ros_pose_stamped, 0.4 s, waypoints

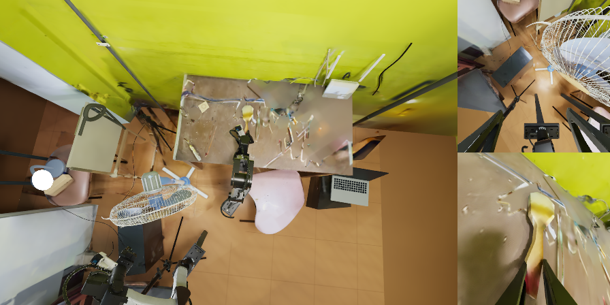R 197 -612 27, 34 -77 -54, -62 -61 48, 23. L 269 279 309, 44 1 -90, 3 -100 0, 93. Camera 73 -265 1254, 11 -14 -98, -80 -60 0
right_pose: {position: {x: 0.1967, y: -0.6116, z: 0.0274}, orientation: {x: 0.845, y: -0.234, z: 0.306, w: 0.371}}
right_gripper: {position: 0.0234}
left_pose: {position: {x: 0.2692, y: 0.2793, z: 0.3089}, orientation: {x: -0.974, y: -0.013, z: -0.227, w: 0.001}}
left_gripper: {position: 0.0932}

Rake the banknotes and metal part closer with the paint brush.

right_pose: {position: {x: 0.1976, y: -0.6121, z: 0.0285}, orientation: {x: 0.843, y: -0.234, z: 0.310, w: 0.372}}
right_gripper: {position: 0.0825}
left_pose: {position: {x: 0.2691, y: 0.2792, z: 0.3091}, orientation: {x: -0.974, y: -0.013, z: -0.227, w: 0.001}}
